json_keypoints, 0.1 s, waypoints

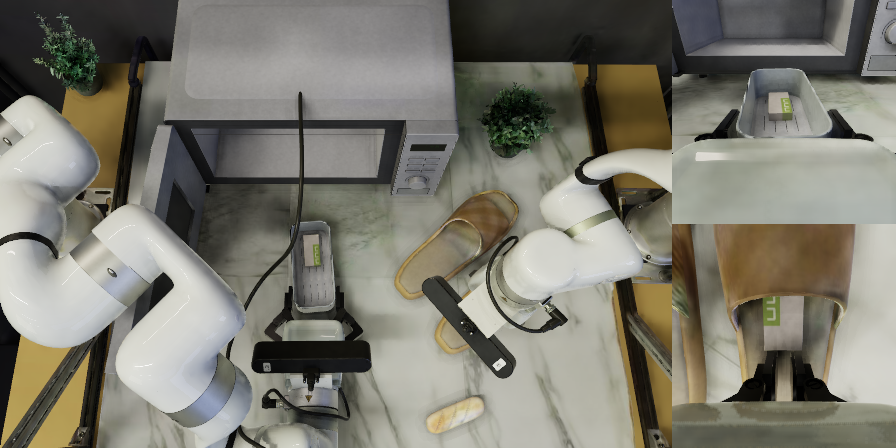R -142 -206 38, 0 -1 -100, -77 -64 1, 10. L -118 90 37, 99 1 -17, 1 -100 0, 73. Camera -321 50 972, 33 0 -94, 0 -100 0
{"right": {"points": [-141.1, -205.7, 158.2, -130.0, -196.7, 38.1, -153.2, -215.9, 38.3]}, "left": {"points": [-235.9, 89.2, 57.1, -117.3, 43.5, 36.9, -117.9, 136.6, 37.1]}}

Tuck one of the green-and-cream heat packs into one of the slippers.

{"right": {"points": [-123.8, -226.3, 158.4, -112.8, -217.2, 38.3, -135.7, -236.1, 38.4]}, "left": {"points": [-235.7, 88.9, 57.7, -117.2, 55.2, 36.9, -117.9, 124.5, 36.6]}}
